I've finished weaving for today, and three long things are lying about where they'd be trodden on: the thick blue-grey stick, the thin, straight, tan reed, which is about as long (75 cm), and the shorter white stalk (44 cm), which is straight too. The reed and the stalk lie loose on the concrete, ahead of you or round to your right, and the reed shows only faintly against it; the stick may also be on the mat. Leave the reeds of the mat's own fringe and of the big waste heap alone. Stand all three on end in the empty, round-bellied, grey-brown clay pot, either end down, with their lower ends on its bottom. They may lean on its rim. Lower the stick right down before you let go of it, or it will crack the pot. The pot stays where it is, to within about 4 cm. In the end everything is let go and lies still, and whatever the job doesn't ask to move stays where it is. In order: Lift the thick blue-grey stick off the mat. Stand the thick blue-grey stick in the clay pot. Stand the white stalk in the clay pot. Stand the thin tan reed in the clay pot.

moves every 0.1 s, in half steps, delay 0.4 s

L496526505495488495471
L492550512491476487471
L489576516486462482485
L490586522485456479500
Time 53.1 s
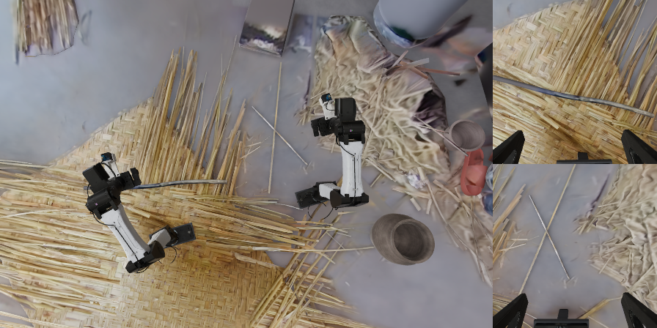C580 R575772343488591540595499530095 L379770289488589544596499528095

L491560518491464487500
L491558516493460488500
L491562516493458488500
L494554513492464490500
L496564514489462489500
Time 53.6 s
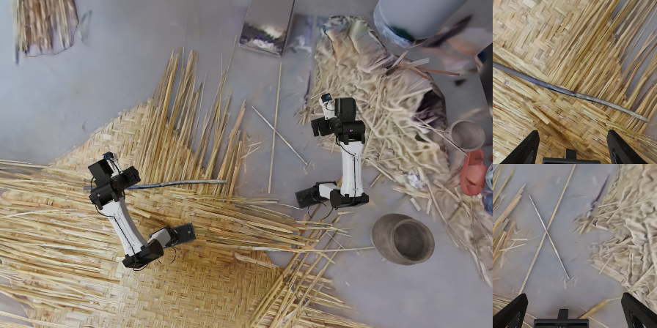C580 R575772343488591540595499530095 L378784291492594533589492544066

L498568514489456487500
L500556508492464490500
L500564506491460489500
L500570506491456489500
L501556504492464492500
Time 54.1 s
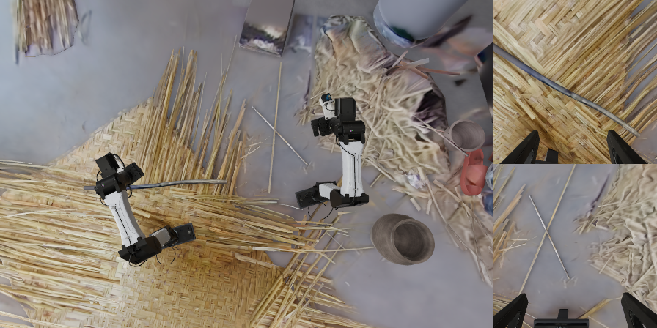C580 R575772343488591540595499530095 L378795294493596527577489563066

L502566501488460491500
L504570501489454493500
L505558497489464493500
L508566494488460492500
L506570493489456493500
